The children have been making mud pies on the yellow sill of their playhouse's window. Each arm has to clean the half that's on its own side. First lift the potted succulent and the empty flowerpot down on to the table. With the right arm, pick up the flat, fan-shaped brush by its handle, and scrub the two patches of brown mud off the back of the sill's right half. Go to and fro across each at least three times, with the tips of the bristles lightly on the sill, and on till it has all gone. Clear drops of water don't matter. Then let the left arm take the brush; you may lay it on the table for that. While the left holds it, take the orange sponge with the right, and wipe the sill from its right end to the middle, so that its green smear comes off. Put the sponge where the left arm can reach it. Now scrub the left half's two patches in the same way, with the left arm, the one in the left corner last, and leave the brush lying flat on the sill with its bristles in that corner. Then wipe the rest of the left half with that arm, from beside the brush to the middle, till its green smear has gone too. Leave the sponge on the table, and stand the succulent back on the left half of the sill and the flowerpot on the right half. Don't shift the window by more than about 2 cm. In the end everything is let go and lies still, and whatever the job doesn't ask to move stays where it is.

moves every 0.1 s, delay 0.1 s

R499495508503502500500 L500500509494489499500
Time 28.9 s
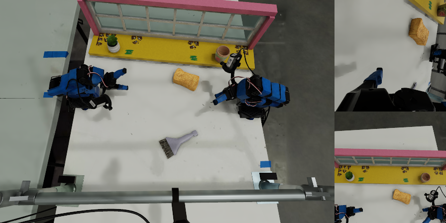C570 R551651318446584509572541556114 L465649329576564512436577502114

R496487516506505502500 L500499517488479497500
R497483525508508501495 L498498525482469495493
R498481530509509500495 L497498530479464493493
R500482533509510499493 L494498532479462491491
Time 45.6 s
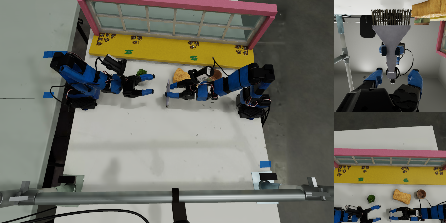C570 R506639316402518507508502600019 L490633318600505493492503400048

hold
R501492503
R502485505500502501490
R502484519500507503490
R501487531500511503490
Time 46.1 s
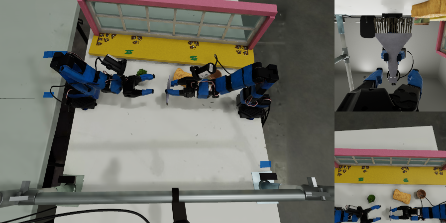C570 R506635318402515510510502599019 L490633318600505493492503400048

R502495548500517501490
R503501557500519501490
R506501562501521503490
R511505562500521502490
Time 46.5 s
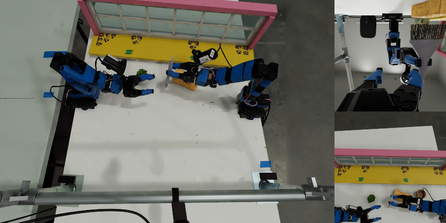C570 R507633337406513533533502594019 L490633318600505493492503400048

R517502561501521502490
R521502562501521502490
R525502559501521503490
R528501556502520503490
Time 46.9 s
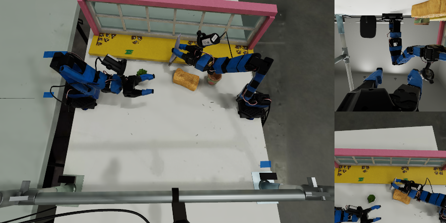C570 R513634362420509559559502581019 L490633318600505493492503400048

R525505545501516501490
R521507533501512501490
R512511518500507501490
R506513509500503500490
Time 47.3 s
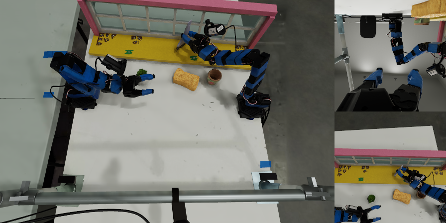C570 R522635378433506574574502567019 L490633318600505493492503400048

R501511503
R500509501
R499505501
R499503500
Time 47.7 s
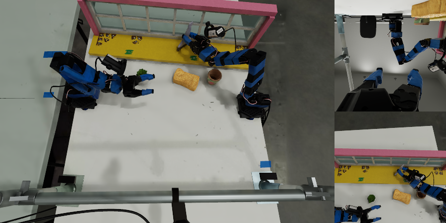C570 R523639379434506575575502566019 L490633318600505493492503400048

R500502500
R500502500
R500502500
R500502501
R499502500
R499502500
R500502500
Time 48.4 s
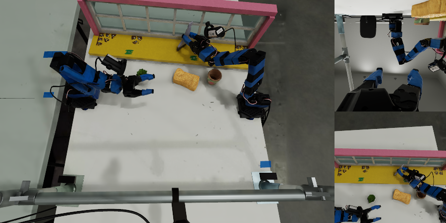C570 R522639380434505575575502566019 L490633318600505493492503400048

hold
R511501499499502500490
R522501498500505501490
R537500498500509501490
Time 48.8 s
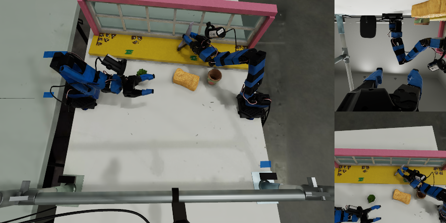C570 R524639379435504576576502565019 L490633318600505493492503400048

R549500499499513500490
R543499499499512500490
R532499499500509500490
R503501498499501500490
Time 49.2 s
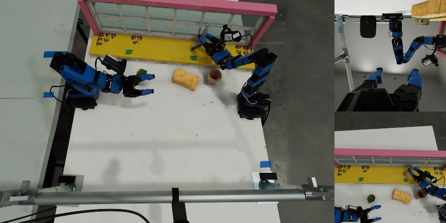C570 R540639379448504585585503552019 L490633318600505493492503400048

R481503499498494499490
R461503499499489499490
R449503499499486500490
R457503497499488500490
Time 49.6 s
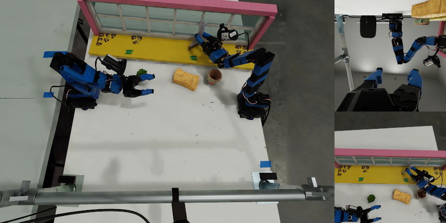C570 R533639380442504582582502558019 L490633318600505493492503400048

R467503497499491499490
R495501499499499500490
R518499499499504501490
R538499498499509500490
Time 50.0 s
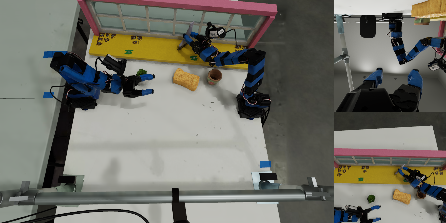C570 R525639380436504577577502564019 L490633318600505493492503400048

R549499498499513500490
R543498499500512500490
R531499499500509500490
R503501498499501500490
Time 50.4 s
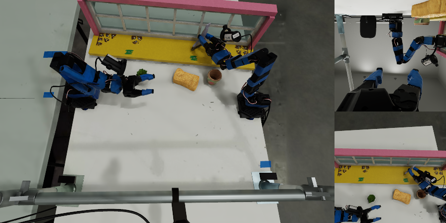C570 R540639379448504585585502552019 L490633318600505493492503400048

R481502499499494500490
R461502499499489499490
R449503499499486499490
R457503498499488500490
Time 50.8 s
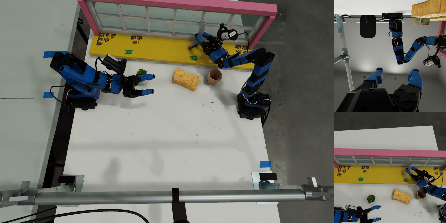C570 R533639380442504582582502558019 L490633318600505493492503400048

R467503497498491500490
R495501498499498500490
R517499498500504500490
R537499498500509500490
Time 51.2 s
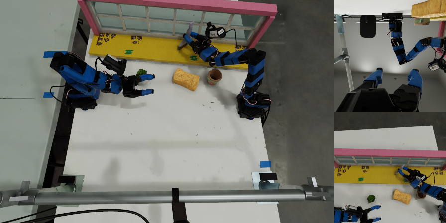C570 R525639380436504577577502564019 L490633318600505493492503400048

R549498499499513500490
R543498499499512500490
R532499499500509500490
R504501498500501500490
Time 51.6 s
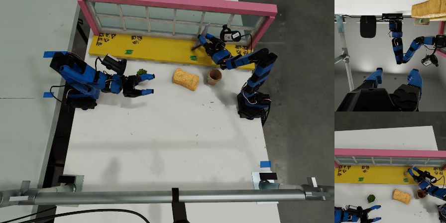C570 R540639379448505585585502552019 L490633318600505493492503400048

R481502499499494500490
R461503499498489500490
R449503499498486500490
R457502498499488500490
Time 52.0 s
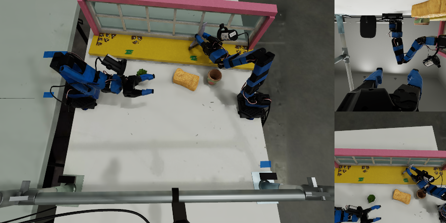C570 R533639380442504582582502558019 L490633318600505493492503400048

R468502497499492500490
R494501499499498500490
R515499499500503500490
R529499499500507500490
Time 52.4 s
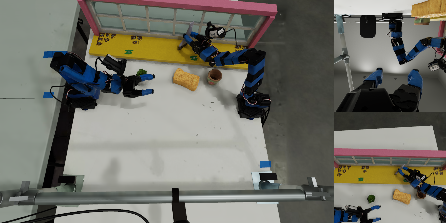C570 R524639380436504577577502564019 L490633318600505493492503400048

R536499498499509500490
R539497497499510500490
R539495496500511500490
R541492494500512501490
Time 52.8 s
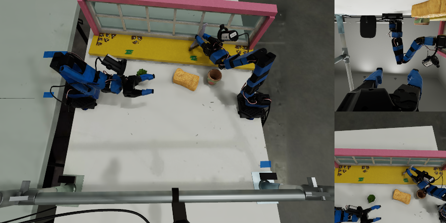C570 R538639379445505584584502554019 L490633318600505493492503400048

R542488493500513501490
R548488493501516501490
R554490494501519501490
R554495492501521500490
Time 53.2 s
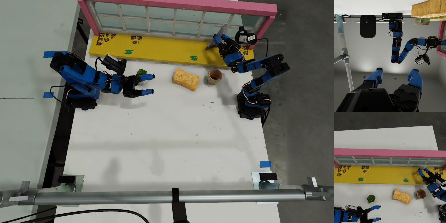C570 R556635377464505593593502536019 L490633318600505493492503400048

R552497490502521501490
R536504492500515501490
R523509494499510500490
R510508497500504500490
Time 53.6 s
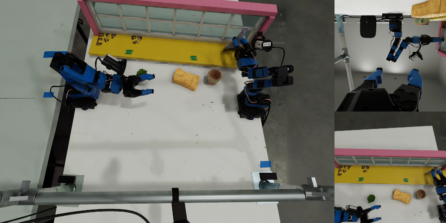C570 R573636374487505599599502513019 L490633318600505493492503400048

R503509499
R500505500
R500502500
hold
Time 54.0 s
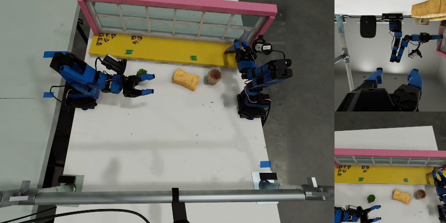C570 R575639373490506599599502510019 L490633318600505493492503400048

hold
R516502498500507501490
R531504496500514501490
R537504496499518500490
R537502496499518500490
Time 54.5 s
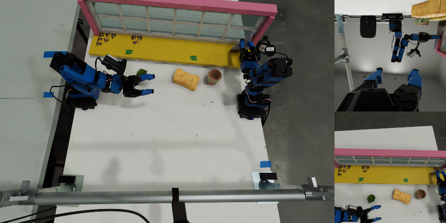C570 R582639374503504600600502497019 L490633318600505493492503400048

R506500500500503500490
R474501504499488500490
R460501506499481500490
R460502505499481501490
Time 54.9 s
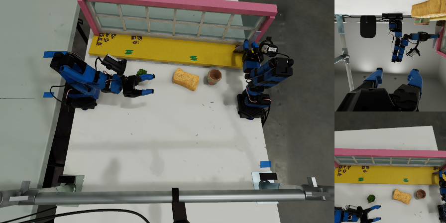C570 R583639374504505600600502496019 L490633318600505493492503400048

R492501502500496500490
R524500498500511500490
R537501497499517501490
R538500497500518501490
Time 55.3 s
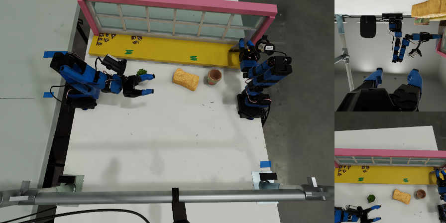C570 R582639375502504600600502498019 L490633318600505493492503400048

R506501499499503500490
R474502503499488500490
R460501504499482500490
R459502503499482500490
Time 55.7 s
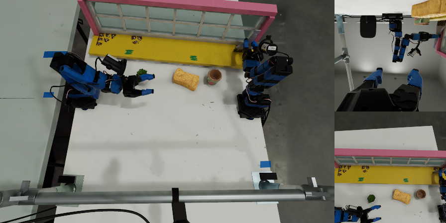C570 R583639375504504600600502496019 L490633318600505493492503400048

R492501500500497500490
R525500497500511501490
R538501496499517501490
R538500496500518500490
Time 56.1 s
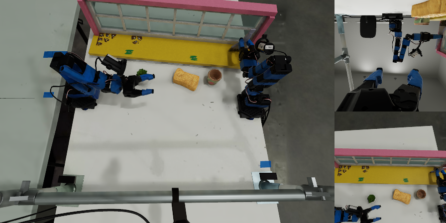C570 R582639376503504600600502497019 L490633318600505493492503400048

R505501499499502500490
R473501502499488500490
R460501503499482501490
R460502503499482501490
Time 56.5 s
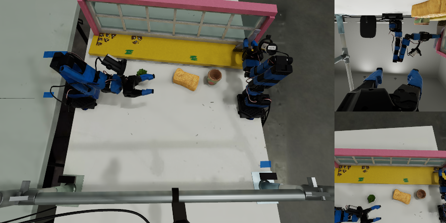C570 R581639375501504600600502499019 L490633318600505493492503400048

R492501500499497500490
R524500497500511500490
R539500496500518500490
R538500496500518500490
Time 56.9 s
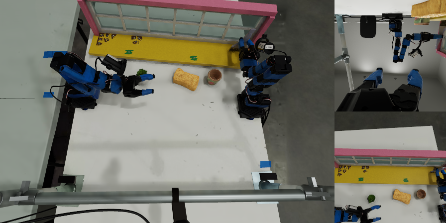C570 R582639376503504600600502497019 L490633318600505493492503400048

R505502501499502501490
R473502507499488501490
R460502510499482500490
R458503510498482500490
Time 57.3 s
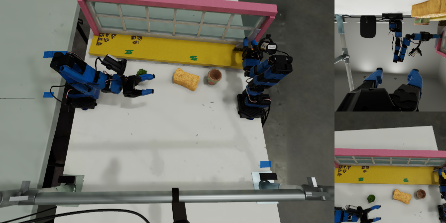C570 R583639377504504600600502496019 L490633318600505493492503400048

R486503508498494500490
R512502506499505500490
R523502505499510500490
R524503505498510501490
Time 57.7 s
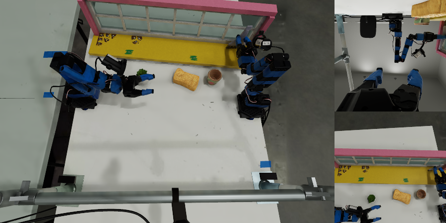C570 R579639380497504600600502502019 L490633318600505493492503400048

R501502502499501501490
R480502499499492500490
R472503498498488500490
R469503498498487500490
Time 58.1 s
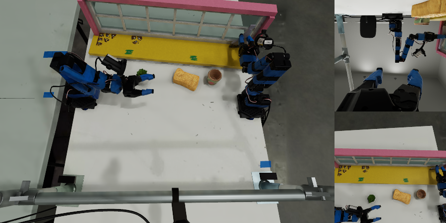C570 R579639381498504600600502502019 L490633318600505493492503400048

R495502499499498500490
R517502500499507500490
R526502501498511500490
R528502502498512501490
